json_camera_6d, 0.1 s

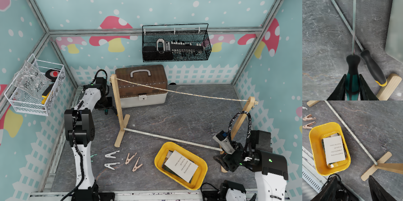R 295 230 729, -37 15 92, 77 -51 39, 59. L -278 49 1058, -3 42 91, 99 -12 9, 24. Camera 930, 0 -61 -79
{"right": {"position": [0.295, 0.230, 0.729], "rotation": [-0.526, -0.847, -0.071, 0.767, -0.509, 0.391], "gripper": 0.059}, "left": {"position": [-0.278, 0.049, 1.058], "rotation": [-0.149, -0.899, 0.412, 0.989, -0.124, 0.086], "gripper": 0.024}}

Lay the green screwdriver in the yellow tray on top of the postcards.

{"right": {"position": [0.295, 0.230, 0.729], "rotation": [-0.526, -0.848, -0.070, 0.767, -0.508, 0.392], "gripper": 0.060}, "left": {"position": [-0.272, 0.073, 1.027], "rotation": [-0.285, -0.845, 0.452, 0.955, -0.289, 0.062], "gripper": 0.012}}
